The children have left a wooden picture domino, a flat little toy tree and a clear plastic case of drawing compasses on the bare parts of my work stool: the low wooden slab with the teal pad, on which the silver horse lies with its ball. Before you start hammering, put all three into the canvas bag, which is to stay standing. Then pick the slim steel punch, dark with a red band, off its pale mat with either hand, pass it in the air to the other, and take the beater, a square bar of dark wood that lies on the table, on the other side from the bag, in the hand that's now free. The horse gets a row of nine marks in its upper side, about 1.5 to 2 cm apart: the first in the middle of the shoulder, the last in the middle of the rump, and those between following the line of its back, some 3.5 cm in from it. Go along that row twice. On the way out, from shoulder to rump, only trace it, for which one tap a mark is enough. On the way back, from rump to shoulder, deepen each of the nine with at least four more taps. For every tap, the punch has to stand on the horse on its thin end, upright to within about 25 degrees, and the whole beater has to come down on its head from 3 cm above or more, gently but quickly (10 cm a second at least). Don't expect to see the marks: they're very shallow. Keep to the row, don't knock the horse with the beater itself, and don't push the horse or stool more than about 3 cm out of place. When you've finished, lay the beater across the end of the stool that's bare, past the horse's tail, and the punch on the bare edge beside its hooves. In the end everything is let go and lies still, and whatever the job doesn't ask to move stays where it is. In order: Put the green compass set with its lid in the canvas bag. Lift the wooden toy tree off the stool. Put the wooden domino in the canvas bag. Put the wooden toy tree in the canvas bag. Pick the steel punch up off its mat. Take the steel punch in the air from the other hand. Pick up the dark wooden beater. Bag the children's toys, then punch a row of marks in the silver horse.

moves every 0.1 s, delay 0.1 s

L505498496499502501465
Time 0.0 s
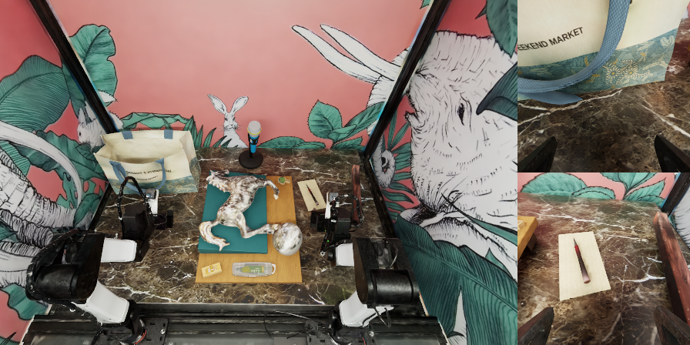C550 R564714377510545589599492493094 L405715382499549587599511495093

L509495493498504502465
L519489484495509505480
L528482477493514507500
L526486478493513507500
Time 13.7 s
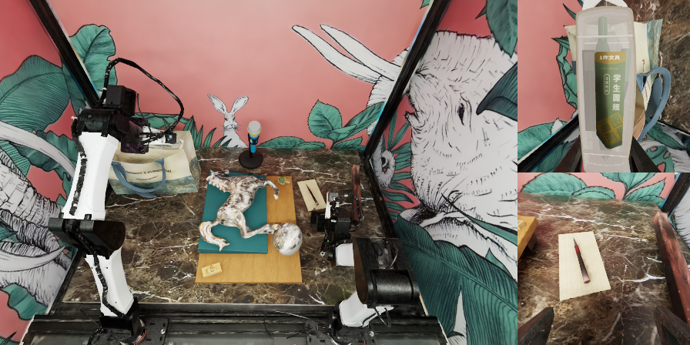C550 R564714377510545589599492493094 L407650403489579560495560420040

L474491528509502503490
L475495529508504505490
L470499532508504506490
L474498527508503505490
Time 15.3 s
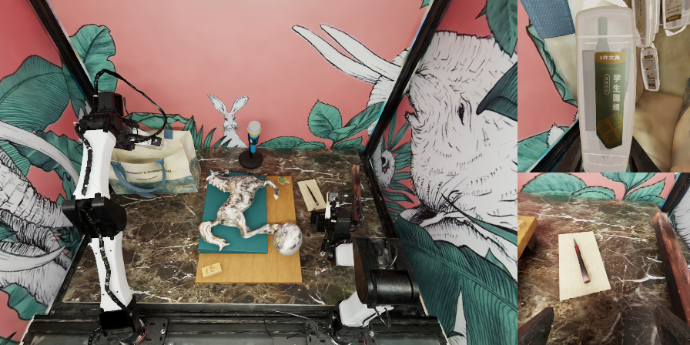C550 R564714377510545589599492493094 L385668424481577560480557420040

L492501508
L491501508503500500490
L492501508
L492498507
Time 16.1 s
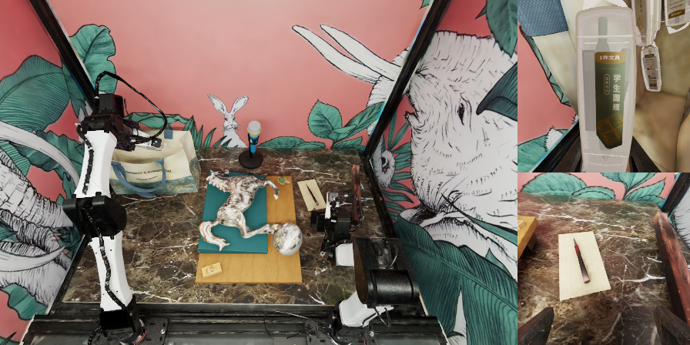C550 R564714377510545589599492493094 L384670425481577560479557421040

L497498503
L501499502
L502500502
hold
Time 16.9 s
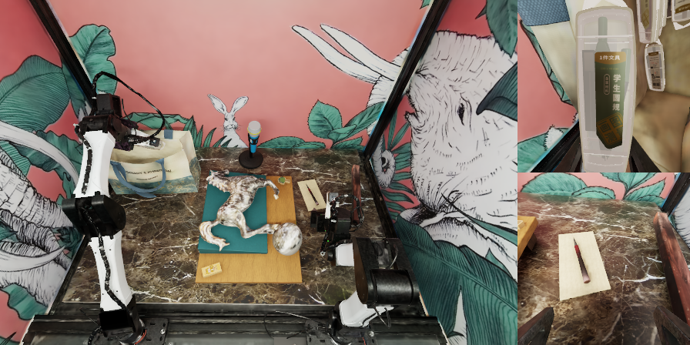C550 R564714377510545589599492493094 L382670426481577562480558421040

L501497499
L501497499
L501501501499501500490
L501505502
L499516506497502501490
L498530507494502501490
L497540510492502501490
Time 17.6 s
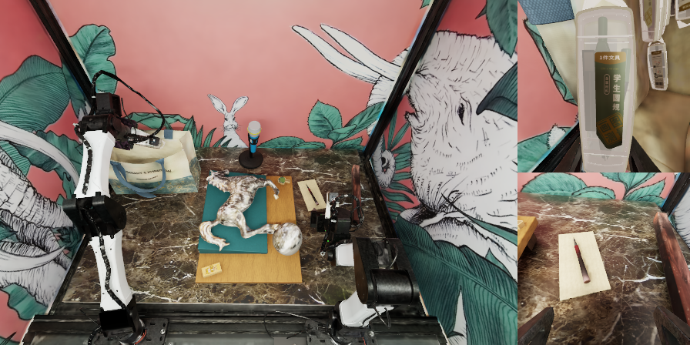C550 R564714377510545589599492493094 L382670427481576562479559422040

L496544511492502501490
L498541507492500499490
L501535502492498498490
L505533499492496496490
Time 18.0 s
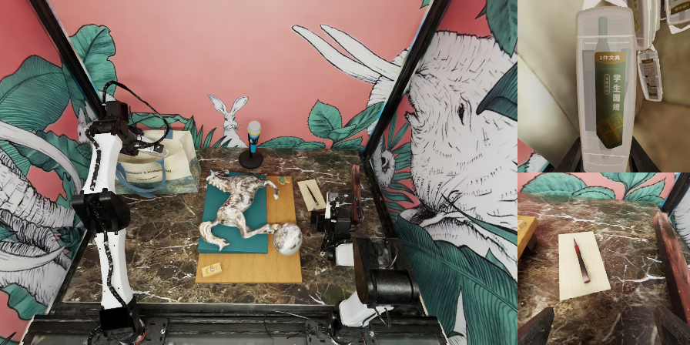C550 R564714377510545589599492493094 L382684430482581555477551417040

L510535497491495495490
L513535495491495494490
L516532496492496495490
L517527496493497496490
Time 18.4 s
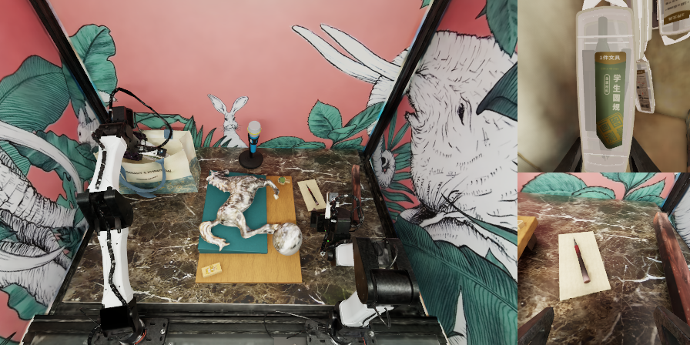C550 R564714377510545589599492493094 L383692430483585550481547414040

L517527496493497496490
L513527495493497496490
L510527495493497497490
L509525494493498497490
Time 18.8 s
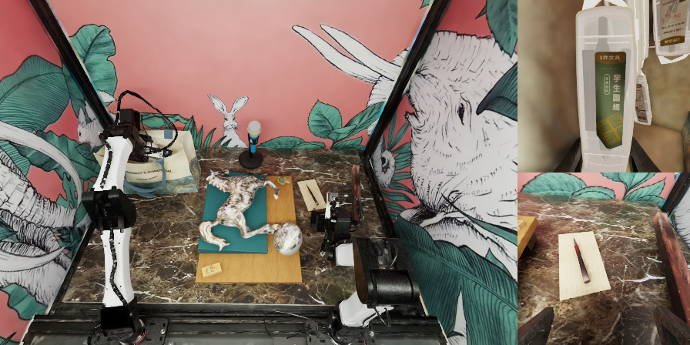C550 R564714377510545589599492493094 L387696430485587547483545412040

L509522495494498497490
L508520495494498497490
L509520495494498497490
L510520495494498497490
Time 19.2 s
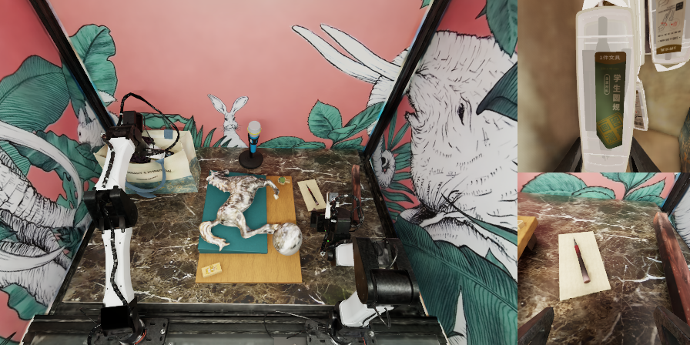C550 R564714377510545589599492493094 L388700430485588545485543411040

L509516494495498497490
L508510495496499498490
L507508495496499498490
L506507495496499498490
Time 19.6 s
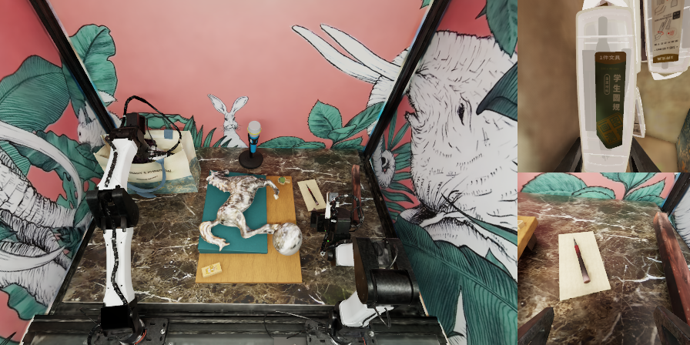C550 R564714377510545589599492493094 L389702430486589543486541410040

L506507495497499498490
L506508494496499498490
L505508494496499499490
L503500497
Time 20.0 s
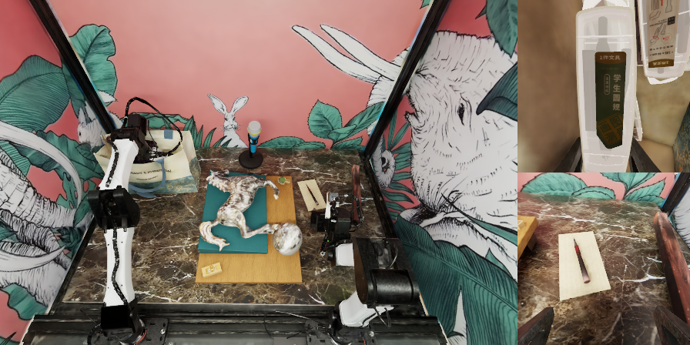C550 R564714377510545589599492493094 L390704429486590541487539409040

hold
hold
L498502500
L499502500
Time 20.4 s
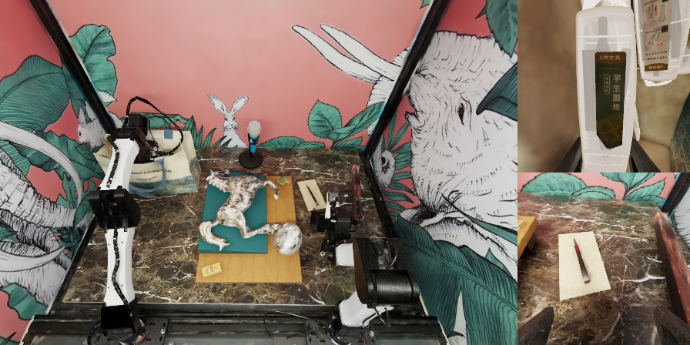C550 R564714377510545589599492493094 L391704429487591540487539409040

L499502501
L499501501
hold
hold
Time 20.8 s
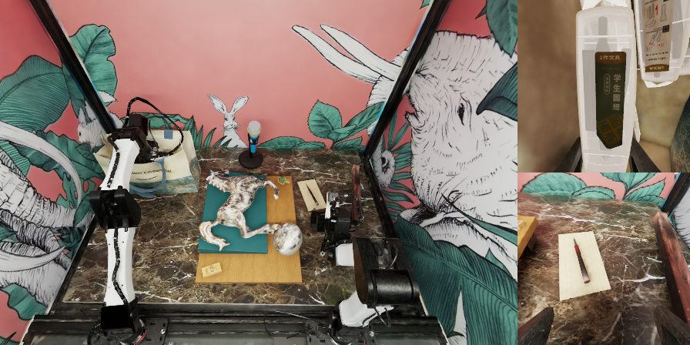C550 R564714377510545589599492493094 L391704429487591540487538409040

L499498499
L499498500
L499498500501500500514
L499498500501500500508
L499499500501500500507
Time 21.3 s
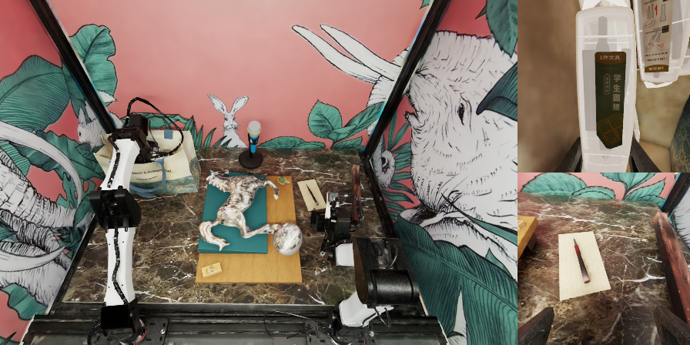C550 R564714377510545589599492493094 L391705429487591539487538408045

L499494500
L499491501
L499488500
L499488500
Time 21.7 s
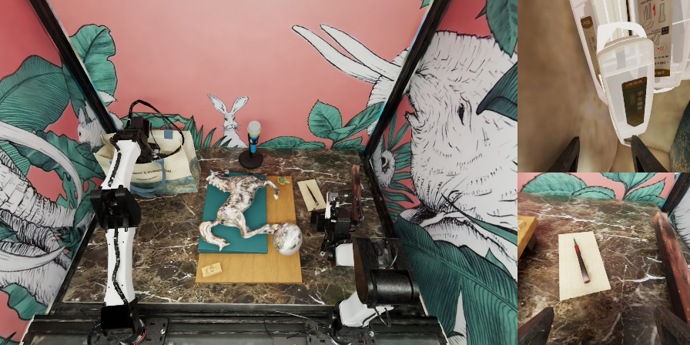C550 R564714377510545589599492493094 L391707429487591538487537408048

L499490500
L500494500
hold
L500503499
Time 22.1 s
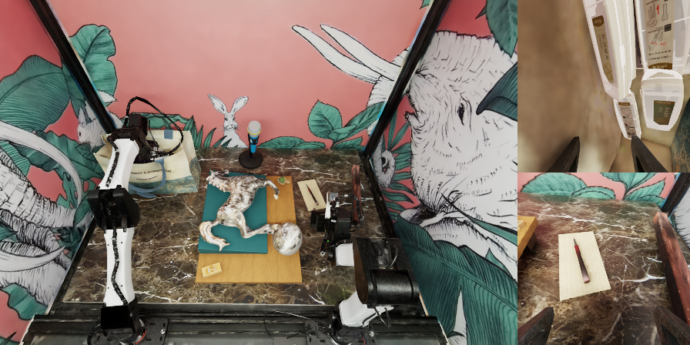C550 R564714377510545589599492493094 L391704429487590541487540409048

L500503499
L500503499
L501503500
L501503499
L500503500
L500503499
L500503500
L501502500
L500502500
L500502500
L500502500
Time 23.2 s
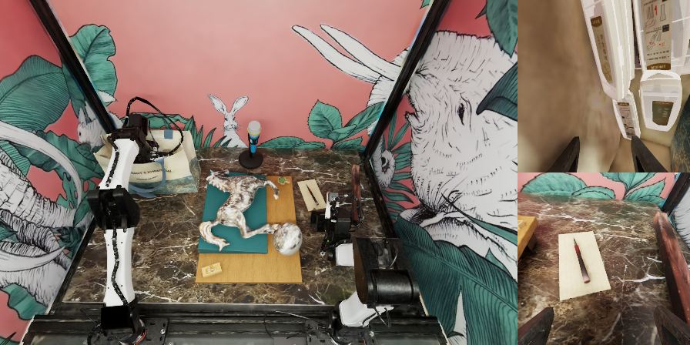C550 R564714377510545589599492493094 L391704429487590541487539409048

L500503501
L500503501
R500500500500500500460 L500499501
R500500500500500500460 L500498501501501500500
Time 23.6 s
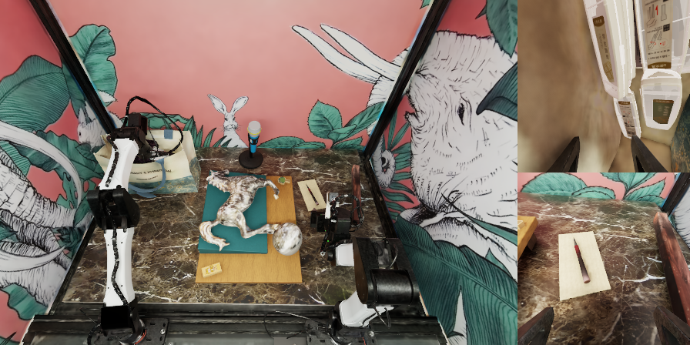C550 R564714377510545589599492493085 L391703429487590541487540409048

R500500500500500500477 L497491500502499501500
L495485497503498501500
L492467498507495502500
L489456497509493503500
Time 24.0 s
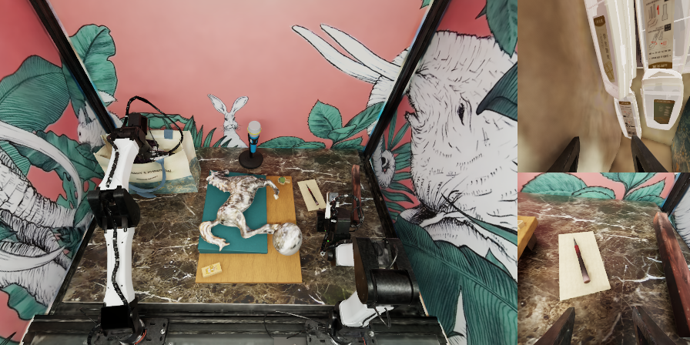C550 R564714377510545589599492493054 L391703429487590541487540409048

L488445499513493504500
L488440501514494505500
L486440500516491503500
L485443500516488501500
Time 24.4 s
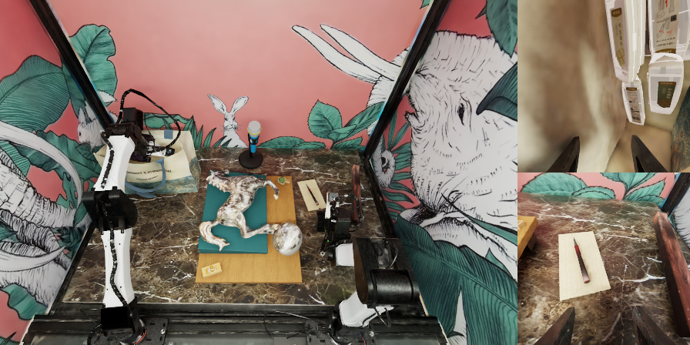C550 R564714377510545589599492493054 L389692429483586548489546412048

L487443494515489500500
L489440492514491500500
L491439488514493500500
L493439485513495501500
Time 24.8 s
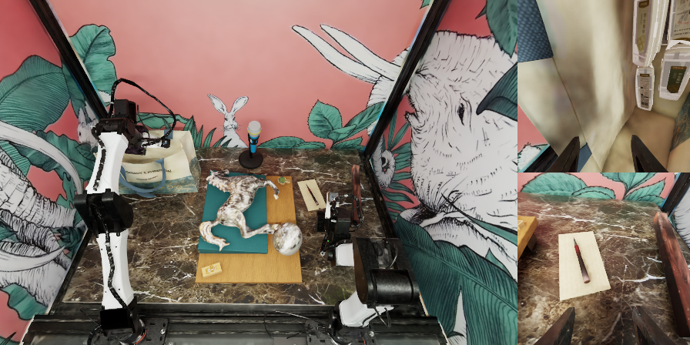C550 R564714377510545589599492493054 L388679428480581556494556417048

L493445484512495501500
L499450479510496499500
L504458473507496497500
L509462469505496495500
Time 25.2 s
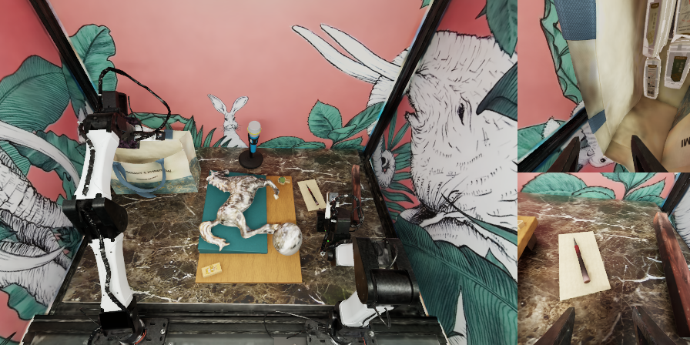C550 R564714377510545589599492493054 L388665423480576562495562422048

L508470477505497495500
L512477473503497493500
L517486467500498491500
L523489461498499489500
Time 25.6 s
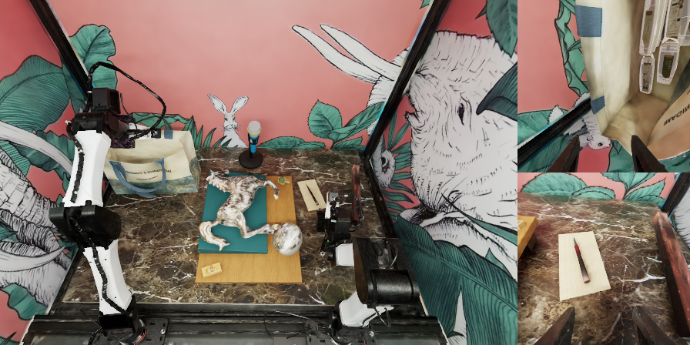C550 R564714377510545589599492493054 L390658415481575563499564423048

L520486471500499492500
R498499502499499500500 L523489470501499491500
R496499505498497499500 L524498468499499490500
R495498507497496499500 L527506462497499488500
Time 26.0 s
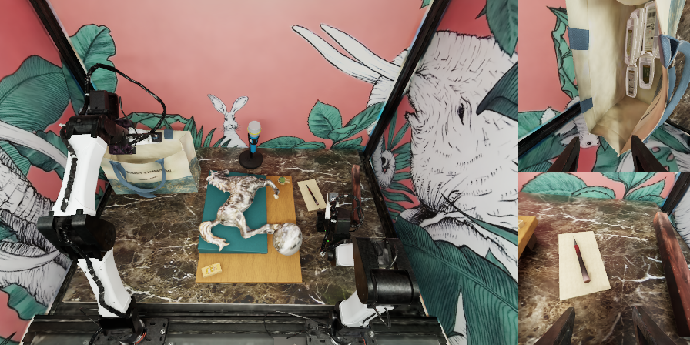C550 R564714377510545589599492493054 L395656405487579560504561421048

R497496508498497499500 L521499474500499491500
R493493514497493498500 L521499475500498490500
R488492517495490497500 L522504473500498490500
R484491521493487496500 L526511467497499488500
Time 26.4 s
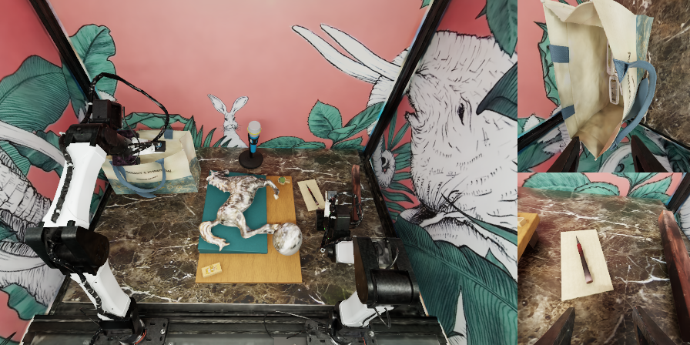C550 R563714379507548587600492497054 L401659395494583556509556418048

R487495515493490497500 L521505475499499491500
R487501512491489496500 L521502478501499490500
R484505512488487496500 L522508475500498490500
R481502516487485496500 L525515467497499489500
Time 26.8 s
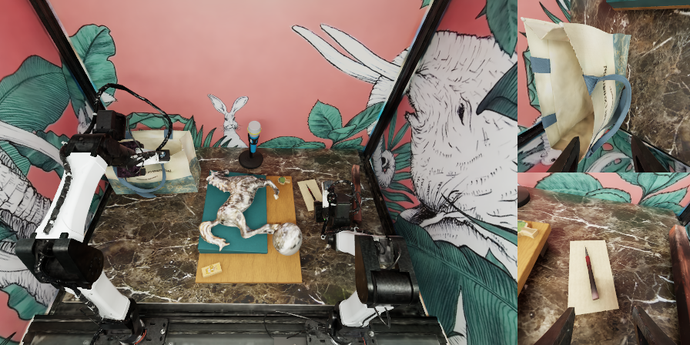C550 R560710385501552586599489506054 L407664386500586551513551415048

R484500513490487497500 L520508477499499491500
R482501510490487497500 L520506478500498490500
R480504509488486496500 L521510477500498489500
R478501513487484496500 L526517469497499488500
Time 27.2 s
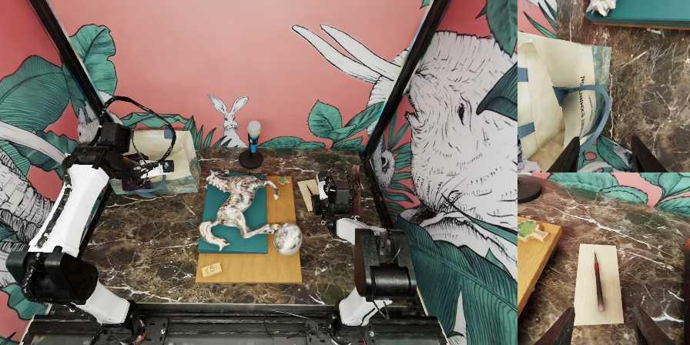C550 R557709391493559581598487517054 L413669377507588546517545412048

R482500510491487497500 L521510477499499490500
R482501508490486497500 L520509479500499490500
R481504507488485497500 L521512477499498490500
R478501512487484496500 L525518470497499489500
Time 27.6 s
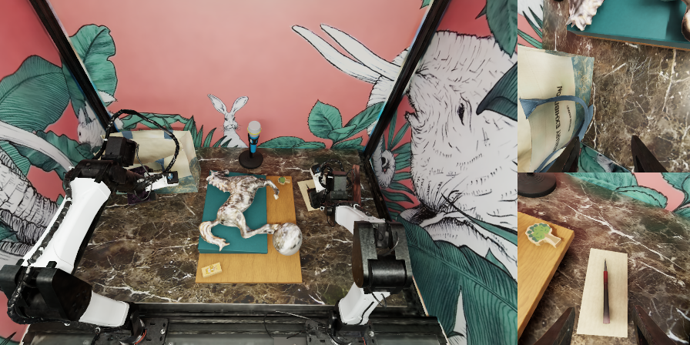C550 R553707395486565575595486529054 L418674368514590542521539410048

R481499508491487497500 L520511478499499491500
R481501504490486497500 L519510479499498490500
R481504503488485497500 L520513477499498489500
R479502509487484497500 L525519470497499488500
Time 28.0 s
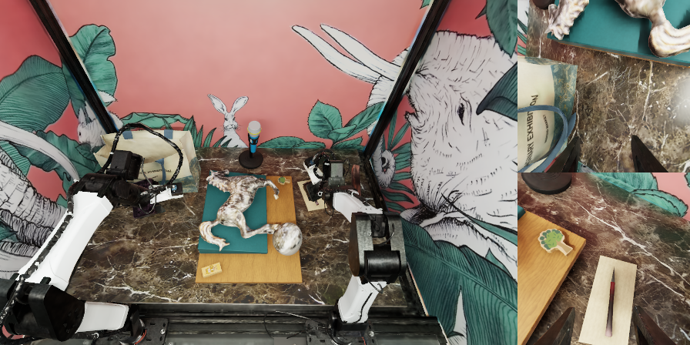C550 R549705400480571568590486541054 L424679360521590538523533409048

R481502505490487498500 L520513477498499490500
R480504502489486498500 L520512479498499490500
R479506500488485497500 L521514478498499489500
R477504506487483497500 L524521470496499488500
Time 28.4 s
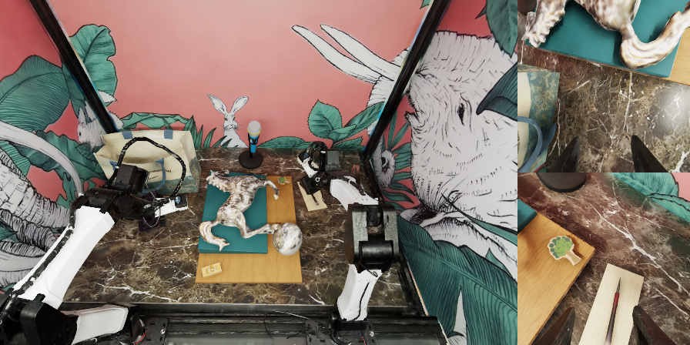C550 R545704405475576560585487552054 L429685351528590534525527407048

R481504501489486498500 L519514477497499490500
R481506498489486498500 L519513479498499490500
R481508496488486498500 L521514478497499489500
R478507501488484497500 L525521470496499488500
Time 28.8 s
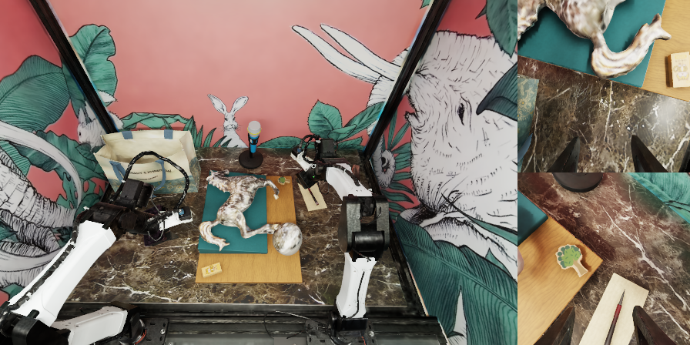C550 R541704409471581551578489562054 L435691342535589529527520406048

R481507498490487498500 L519515478497499490500
R482509494489487498500 L520514480497498489500
R482510492488487498500 L521516479496498488500
R480510497488486498500 L524521473495499488500
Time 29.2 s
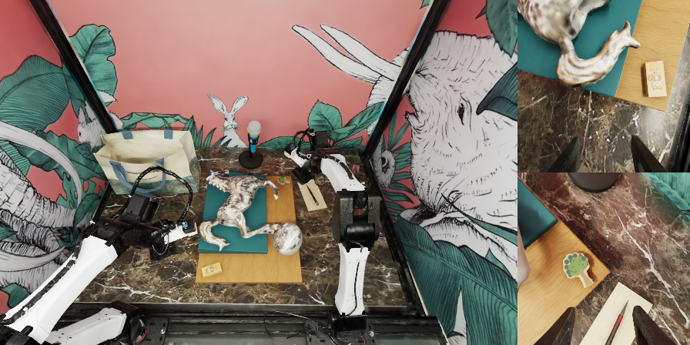C550 R537704412469585542570491571054 L440697334542587524528513405048

R483510493489488499500 L519515479496499490500
R483512489489488500500 L518511485498499490500
R485512487489489500500 L517509489498499490500
R485510491491490500500 L516511486498499491500
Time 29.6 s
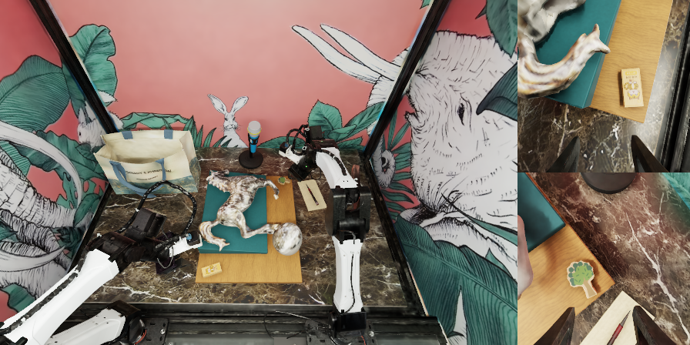C550 R533705414467588534563494578054 L445702326549585519528506404048

R486510490492491500500 L514509488498499492500
R487510489492492500500 L513507490498499493500
R488508489493493500500 L510505494499499494500
R489507491493494501500 L509505494499499494500
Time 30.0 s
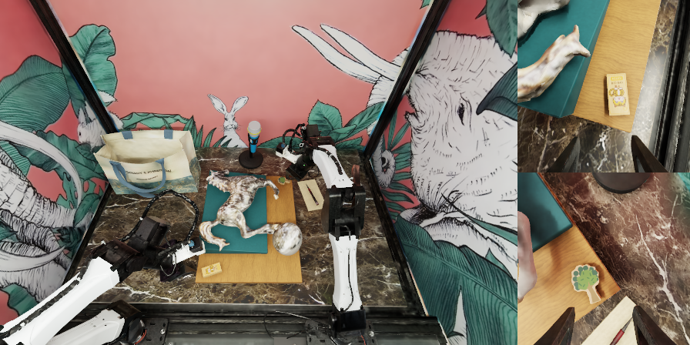C550 R531706415466589529558495581054 L449706322553583517527502404048

R490508490493494501500 L508505494499499495500
R490508491494494501500 L508505494499500495500
R490509490494494501500 L508505494499500495500
R489508490494495501500 L507505494500500495500
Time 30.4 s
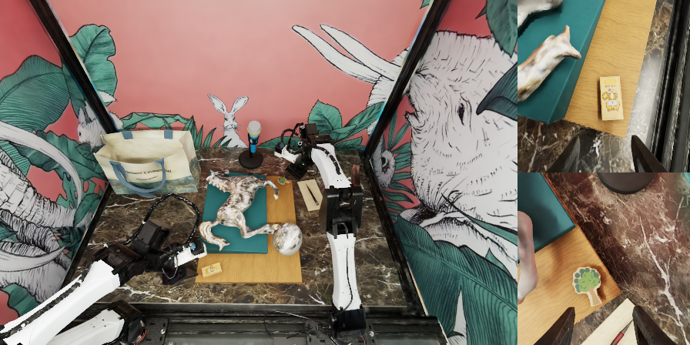C550 R530707415466590527556497583054 L450707320555582515528499404048

R490507492495495501500 L506504495500500496500
R491506492495496501500 L505502497501500497500
R492506492495497501500 L504500499501500497500
R493506491495497501500 L503501499
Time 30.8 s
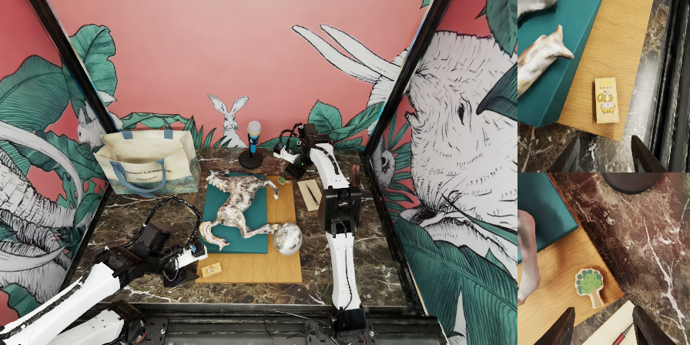C550 R529707414466591525554497584054 L451708319556581515527498404048

R493506491496497501500 L503501499
R493506493496497501500 L502502499
R495504495497498501500 L502501499
R498503497
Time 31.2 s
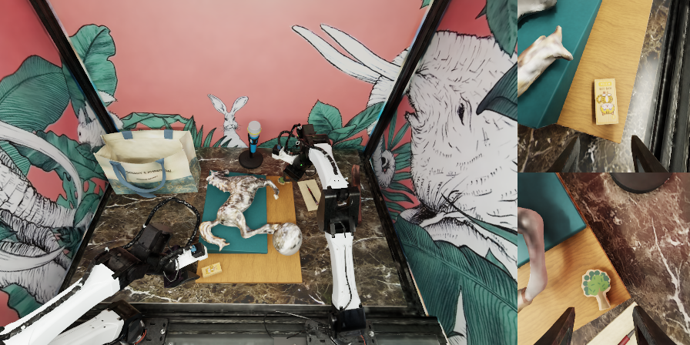C550 R528708413465591522552500585054 L451708319557581515528498404048

R500501498
hold
R501498501
R501498501
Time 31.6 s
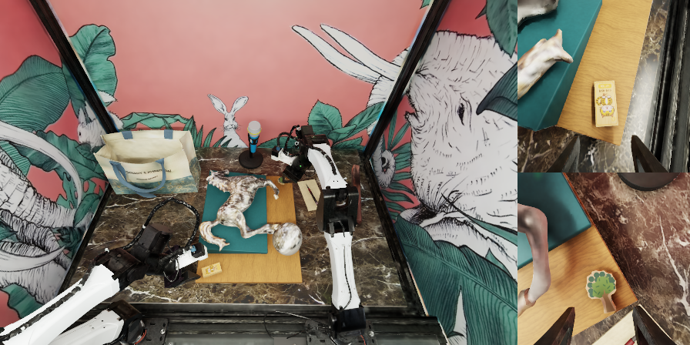C550 R527709412464591520551502586054 L452708319558580515527498404048

R501498501
R501498501
R501498501
R501498501
R501498501
R501498501
R498502500501502500500 L503505500500499500500
R495506499501504500500 L505510500499498500500
R493511499501504500500 L508515502
R491505502503503500500 L508515507501497501500
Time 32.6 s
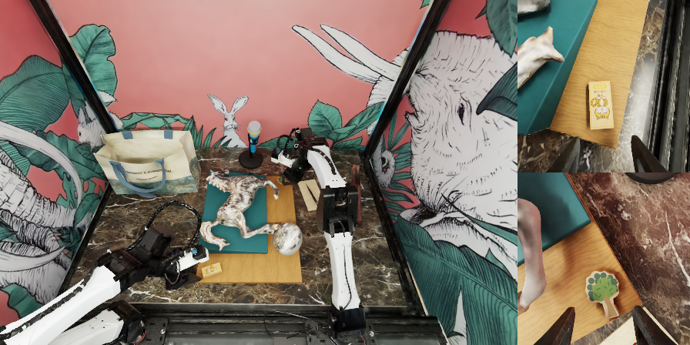C550 R527714411464592517552504585054 L453710317559580514526497404048

R491496507505502500500 L508513510502497501500
R493494508505502500500 L507510511503496501500
R495496505504502500500 L505507511503496500500
R496499503503502499500 L505506510504497500500
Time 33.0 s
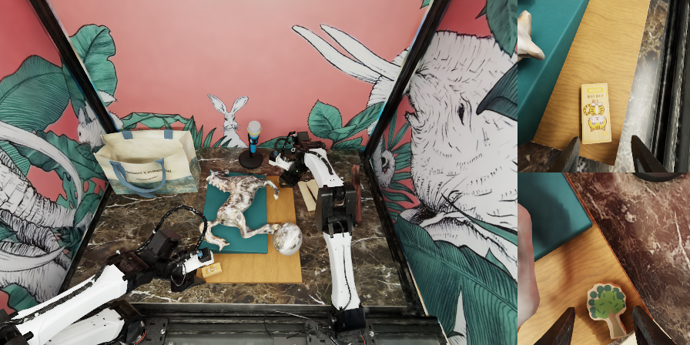C550 R525716412464591519553503585054 L456715317558580512527495404048

R497502502 L504506510503497501500
R496503502 L504508509502497501500
R496504502 L503507509502497501500
R497504500 L502505508502497501500
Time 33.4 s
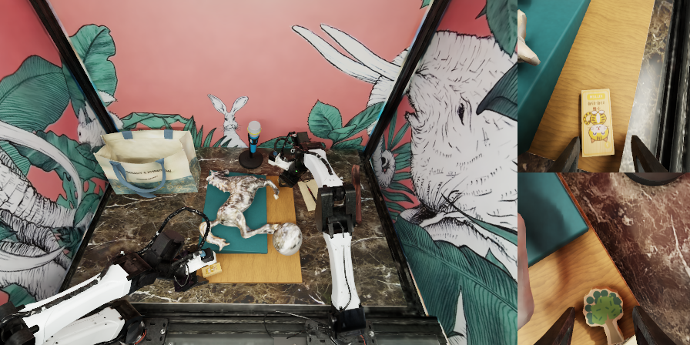C550 R524717413463591521553502585054 L457717318559580513527496404048

R497504499 L501502507503498501500
R498504498 L500501507503498501500
R498504498 L498501506502498501500
R498504498 L498502505502498502500
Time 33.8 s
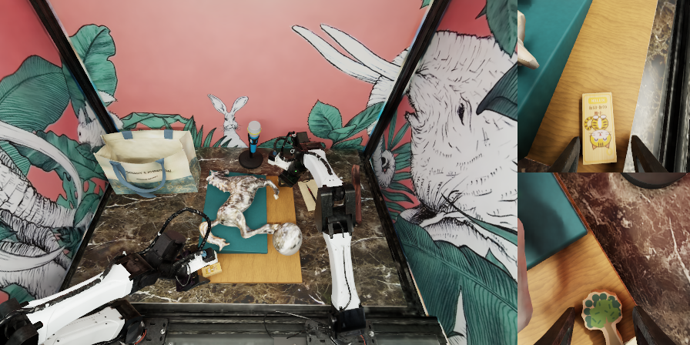C550 R524717413463590522553501585053 L458717319559579514528497404048

R499504498 L498502505501498502500
R499504498 L498502505
R499504498 L499501503
R499503498 L499500502
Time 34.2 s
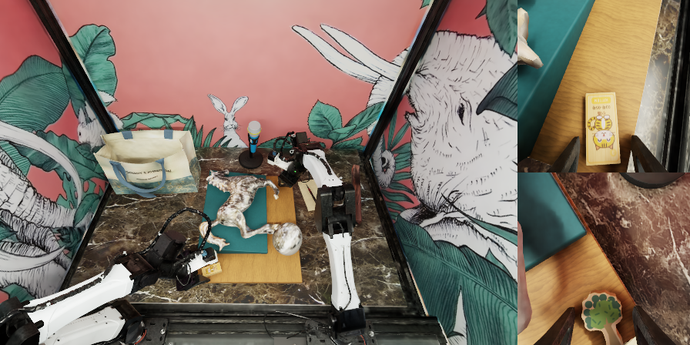C550 R524717413464591523554500584053 L458718320558580516529498404048

R499503498
R499503498
R500503498
R499503498
R499503498499500500460 L499500501500499500460
